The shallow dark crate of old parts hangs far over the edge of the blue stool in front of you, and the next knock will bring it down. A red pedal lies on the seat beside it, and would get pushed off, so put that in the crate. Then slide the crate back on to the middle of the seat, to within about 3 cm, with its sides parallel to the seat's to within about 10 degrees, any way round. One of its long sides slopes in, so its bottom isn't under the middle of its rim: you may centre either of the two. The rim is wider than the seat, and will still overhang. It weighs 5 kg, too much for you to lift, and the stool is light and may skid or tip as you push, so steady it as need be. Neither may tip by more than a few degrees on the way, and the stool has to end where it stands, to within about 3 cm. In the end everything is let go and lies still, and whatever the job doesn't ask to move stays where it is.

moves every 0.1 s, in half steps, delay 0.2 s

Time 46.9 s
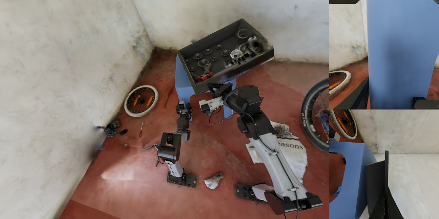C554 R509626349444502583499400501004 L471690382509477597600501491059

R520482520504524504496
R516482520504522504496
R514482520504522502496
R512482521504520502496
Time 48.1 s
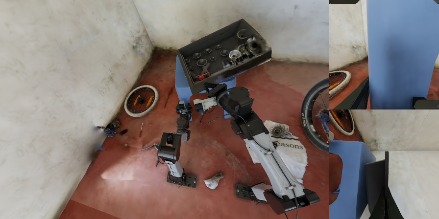C554 R506626351451501587499400501004 L471690382509477597600501491059

R503484524504512502496
R501484524504510502496
R501484524504510502496
R501484524504510502496
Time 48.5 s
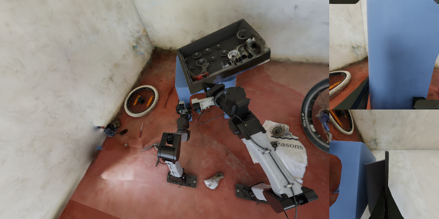C554 R504626352452501588499400501004 L471690382509477597600501491059

R505484522506508501496
R508484519506508501496
R510486519504508502496
R510484519504508502496
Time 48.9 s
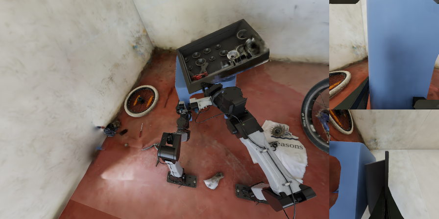C554 R502626353453502588499400501004 L471690382509477597600501491059

R510484519506508501496
R510484519506508501496
R510486519504508502496
R510486519504508502496
R510484519506508501496
R510484519506508501496
R510486519504508502496
R510486519504508502496
R510484519506508501496
R510488515504506500496
R507492511502504500496
R505496507502502498496
R502498504500500498496
R500504498500498496496
R499506494497496494496
R497510490495494495496
R494514487495492493496
R496516482495490493496
R496518480493490493496
R497518478493488493496
R499518478495488493496
R501518476495486493496
R501518472493484493496
R501518470493482493496
R502518468495482493496
R506518465493482493496
R508518465493482493496
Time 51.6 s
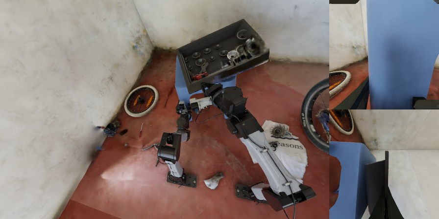C554 R502626353452502588499400501004 L471690382509477597600502492059

R510516463493482493496
R512516460495484493496
R513514460495484493496
R515514458495486493496
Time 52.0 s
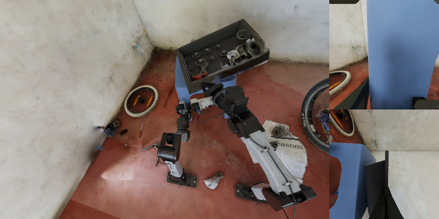C554 R503626353450502586499400501004 L471690382509477597600502492059

R517514458495486493496
R519514456495486493496
R519514456493486493496
R521512455493486493496
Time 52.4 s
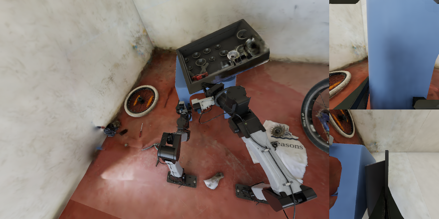C554 R503626352448501585499400501004 L471690382509477597600502492059

R521512455493486493496
R521512453495486493496
R523512453495488493496
R523512453495488493496
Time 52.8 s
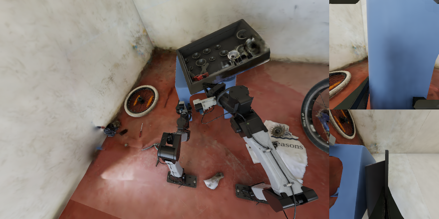C554 R504626352446501584499400501004 L471690382509477597600502492059

R523512453495488493496
R523512453493488493496
R525512453495488493496
R525512453495488493496
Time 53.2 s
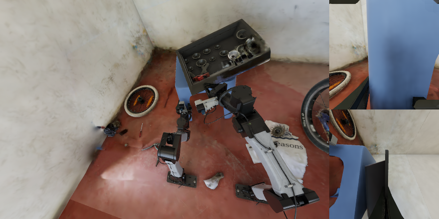C554 R505626351444501583499400501004 L471690382509477597600502492059

R525512453495488493496
R525512453495490493496
R525512453495490493496
R525512453495490493496
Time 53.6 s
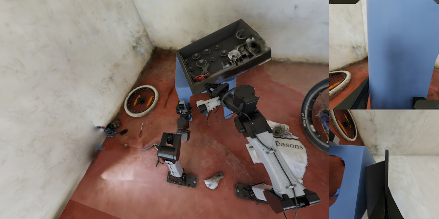C554 R506626350442501581499400501004 L471690382509477597600502492059

R527512453495490493496
R527512453495490493496
R527512453495490493496
R527512453495490495496
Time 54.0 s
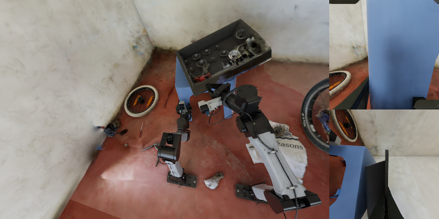C554 R507626349440501580499400501004 L471690382509477597600502492059

R527512453495490495496
R527512455495490493496
R523510455495492493496
R521512457495494493496
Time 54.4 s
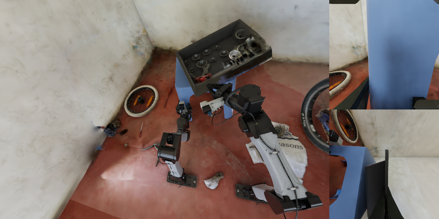C554 R509626348438501579499400501004 L471690382509477597600502492059

R521510457495494495496
R521512457495494495496
R521512457495494493496
R521512457495494493496
R519510457495494493496
R519510457495494493496
R519510459495494493496
R519510459495494493496
R519510457495494493496
R519510457495494495496
R519510459495494495496
R500500500500500500496
hold
R502506498
R504506498
R508502501498508500496
R511500505500516500496
R515496506500526500496
R519492510502536502496
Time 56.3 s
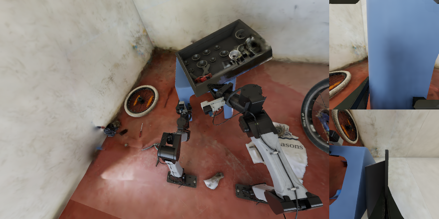C554 R509626348438501578499400501004 L471690382508477597600502492059

R521490512502538502496
R524488513502536502496
R522488514504530502496
R520488514504526502496
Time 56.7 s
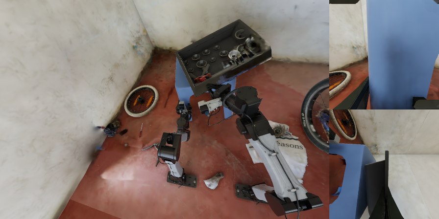C554 R508626349444501583499400501004 L471690382508477597600502492059

R516490514502524502496
R514490515502522502496
R510488515504520502496
R508488515504518502496
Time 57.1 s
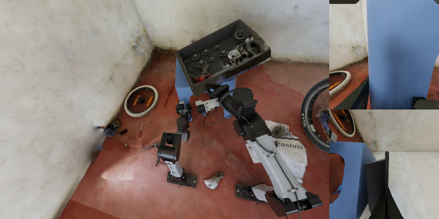C554 R507626349449501586499400501004 L471690382508477597600502492059

R504490518502516502496
R502488518504514502496
R498488518504514502496
R496488521502512502496
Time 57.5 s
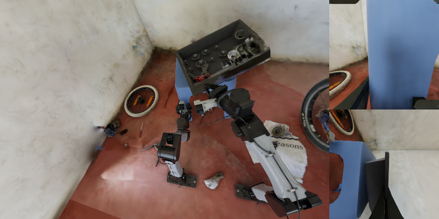C554 R506626350452501588499400501004 L471690382508477597600502492059

R496488521502512502496
R494488521502510500496
R494488521504510502496
R492488521504508502496
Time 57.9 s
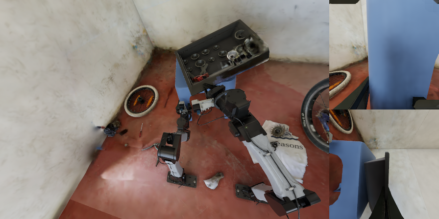C554 R504626350454501589499400501004 L471690382508477597600502492059

R492488521504508502496
R490488521502508502496
R490488521502506500496
R488488521504506502496
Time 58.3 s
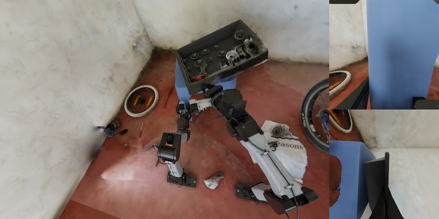C554 R503626351456501590499400501004 L471690382508477597600502492059

R488488519504506502496
R488488519
R486488522
R486488522
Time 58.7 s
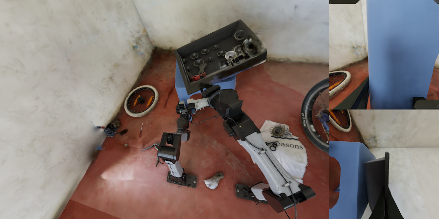C554 R501626352458501591499400501004 L471690382508477597600502492059

R486488522
R486488520
R486488520
R484488520
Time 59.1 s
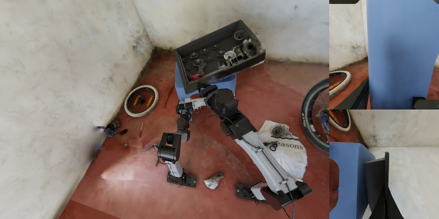C554 R499625353459501591499400501004 L471690382509477597600502492059

R484488522
R484488522
R486488522
R486488520
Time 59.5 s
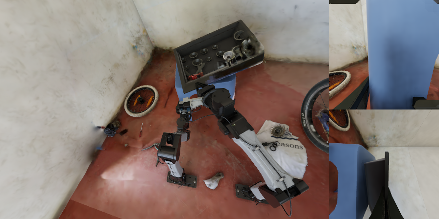C554 R496625355460501592499400501004 L471690382509477597600502492059

R484488520
R484488520504496502496
R484488522
R482488520504496502496
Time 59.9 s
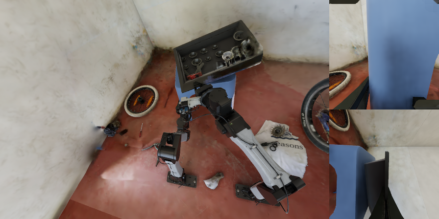C554 R495625356460501592500400501004 L471690382509477597600502492059

R480488520504494502496
R480488518504494502496
R480488518504494502496
R480488518504494502496
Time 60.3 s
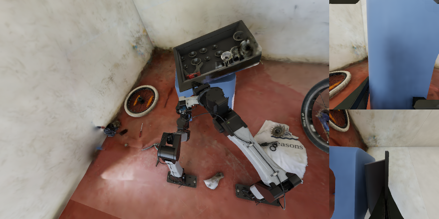C554 R492626357460501592500400501004 L471690382509477597600502492059

R480488518504494502496
R480488518504494502496
R480488518504494502496
R480488518504494502496
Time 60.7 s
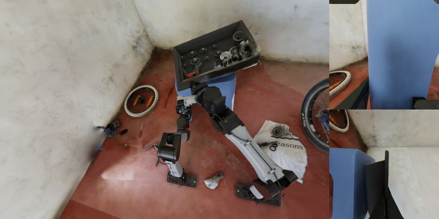C554 R490625359461501592500400501004 L471690382509477597600502492059

R485488514504494502496
R489490511504494502496
R491490511504494502496
R491490511504494502496
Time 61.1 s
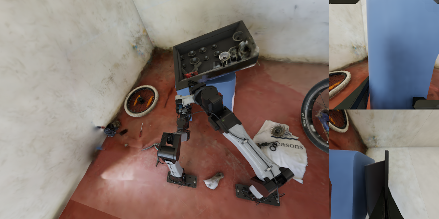C554 R489625360461501592500400501004 L471690382509477597600502492059

R491488509504494502496
R491490511504494502496
R491490511504494502496
R491490509504494502496
R491488509504494502496
R491490511504494502496
R493490511504494502496
R491490511504494502496
R491488509504494502496
R489490511504494502505
R485490514504494502500
R482490518504494500500
R482490518504494500500
R482490518504494500500
R482490518504494500500
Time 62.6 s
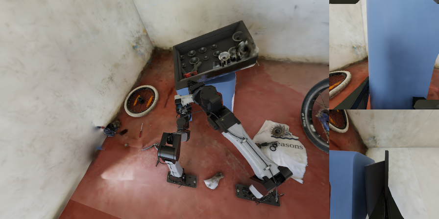C554 R488625361460501592500400501004 L471690382509477597600502492059

R482490518504494500500
R482490518504494500500
R482490518504494500500
R482490518504494502500
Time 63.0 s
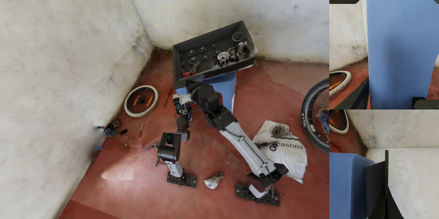C554 R485626362460501591500400501004 L471690382509477597600502492059

R484490516506496501500
R484492516504496502500
R484492520504496502500
R484492522506496501500
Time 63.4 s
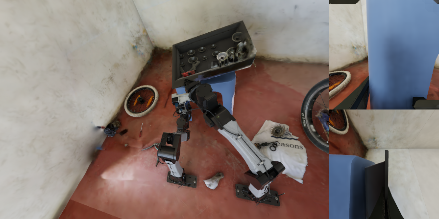C554 R484626363459501591499400501004 L471690382509477597600502492059

R484492520506496501500
R484494520506496501500
R483494524508496501500
R483494524508496501500
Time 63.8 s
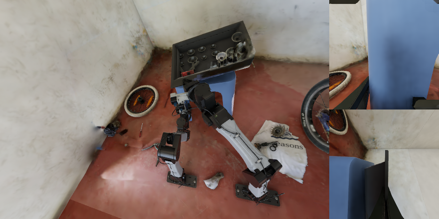C554 R482625365459500591500400500004 L471690382509477597600502492059

R481496524508496503500
R483496524508496503500
R483496524508496503500
R479496527508496503500
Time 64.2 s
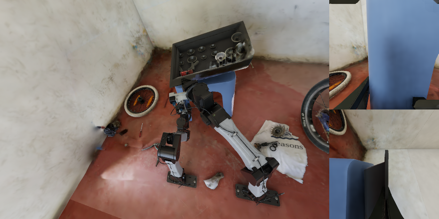C554 R481626366459499591500400499004 L471690382509477597600502492059

R500500500500500500500
R500500500
hold
hold
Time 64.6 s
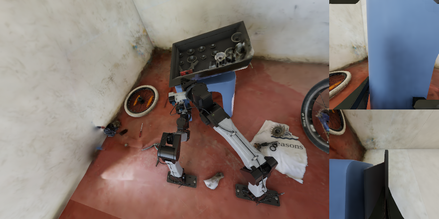C554 R480626367459498591501400498004 L471690382509477597600502492059

R498496502502498502500
R495494505504498502500
R489494509506498501500
R485492512508496503500
R482492514508496503500
R480492516510496503500
R480492518510496503500
R482492518510496503500
R482492516508494503500
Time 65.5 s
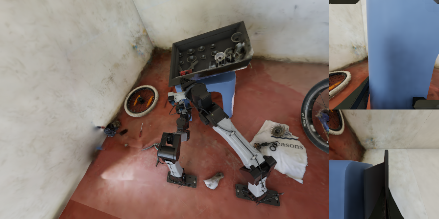C554 R479626368460497591501400497004 L471690382509477597600502492059

R482492516508494503500
R480492518508494503500
R478492519510494503500
R478492519510494503500
